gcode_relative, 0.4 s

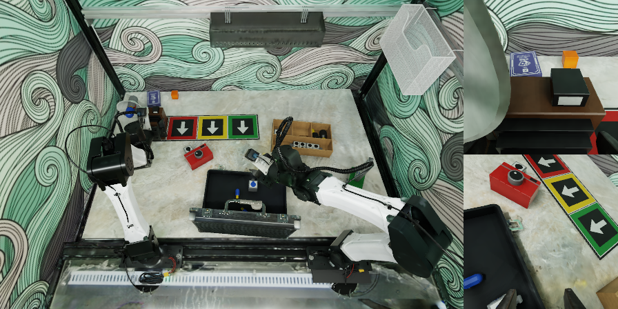R 278 -38 136, 56 58 -59, 82 -50 28, 37. L 528 386 61, 96 3 -28, 2 -100 -1, 90. Camera -136 26 888, 52 2 -85, 1 -100 -2

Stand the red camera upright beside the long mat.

T1 G91 G1 X0.0 Y0.0 Z0.0 A0.0 B0.0 C0.0 S37.5
T2 G91 G1 X-29.5 Y-1.9 Z0.8 A-0.9 B2.7 C-0.4 S90.5
